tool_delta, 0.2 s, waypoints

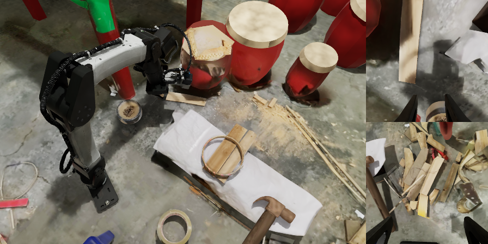R 290 485 -241, 40 87 27, 54 1 -84, 94. L -73 697 462, 17 99 -2, -4 -1 -100, 35. Camera 797, -1 89 45, 100 1 0

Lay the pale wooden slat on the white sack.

R500500500 L506485504498508513501
